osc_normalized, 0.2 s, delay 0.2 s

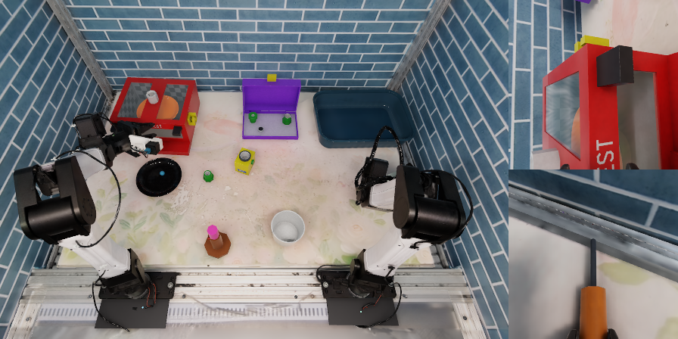R 299 -481 13, 35 -75 -56, -90 -43 1, 15. L 446 313 134, 73 -56 -40, -45 5 -89, 33. Camera -118 -8 833, 51 -1 -86, -1 -100 1

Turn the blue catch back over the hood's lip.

[-0.011, 0.097, 0.057, -0.002, 0.004, 0.192, 1.00, 0.004, 0.063, -0.045, 0.004, 0.201, 0.055, 0.35]
